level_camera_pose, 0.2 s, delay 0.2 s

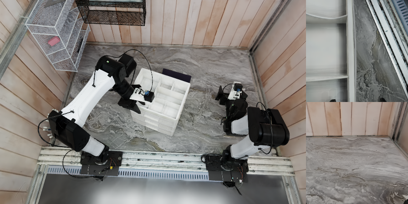R 404 828 512, 18 15 97, 98 -4 -17, 94. L -56 704 345, 48 84 -25, -40 -4 -92, 42. Camera 934, 0 88 47, 100 0 0
R601707378518515597598496483094 L486676336548584475460496408042

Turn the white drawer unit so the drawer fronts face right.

L487678337549584477460498408041
